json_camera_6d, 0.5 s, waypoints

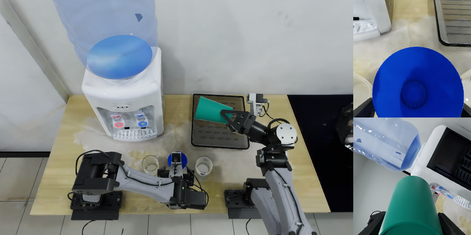R 154 -12 693, -87 -48 11, 8 9 99, 64. L -2 208 854, 2 -34 94, 100 2 -2, 91. Camera 916, 1 -54 -84
{"right": {"position": [0.154, -0.012, 0.693], "rotation": [0.486, -0.873, 0.037, 0.078, 0.086, 0.993], "gripper": 0.064}, "left": {"position": [-0.002, 0.208, 0.854], "rotation": [0.013, -0.939, -0.344, 1.000, 0.020, -0.017], "gripper": 0.091}}

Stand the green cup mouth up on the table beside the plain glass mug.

{"right": {"position": [0.154, -0.012, 0.693], "rotation": [0.486, -0.873, 0.038, 0.077, 0.086, 0.993], "gripper": 0.023}, "left": {"position": [-0.018, 0.200, 0.759], "rotation": [0.192, -0.979, -0.070, 0.923, 0.204, -0.326], "gripper": 0.092}}
